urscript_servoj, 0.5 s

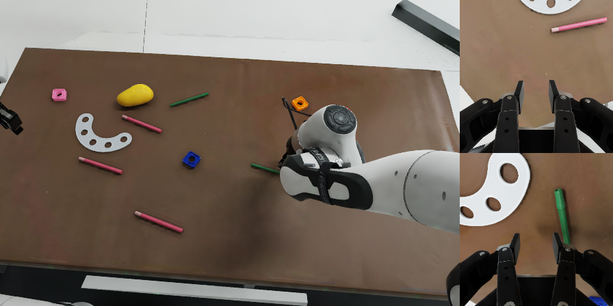R joints 29 4 -2 -140 8 161 141, 497 -156 48, 24 15 -96, -84 52 -13, 46. L joints -8 -19 21 -126 7 108 38, 435 558 238, 0 0 -100, -44 -90 0, 34. Camera 14 -5 929, 48 2 -87, 6 -100 1
servoj([0.4983, 0.0646, -0.0432, -2.4488, 0.1328, 2.8068, 2.4590]) # right
rq_move(121) # right
servoj([-0.1483, -0.3306, 0.3674, -2.2069, 0.1264, 1.8902, 0.6615]) # left
rq_move(156) # left

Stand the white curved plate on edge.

servoj([0.5326, -0.0060, -0.0165, -2.5845, 0.9698, 3.1036, 1.9121]) # right
rq_move(61) # right
rq_move(158) # left
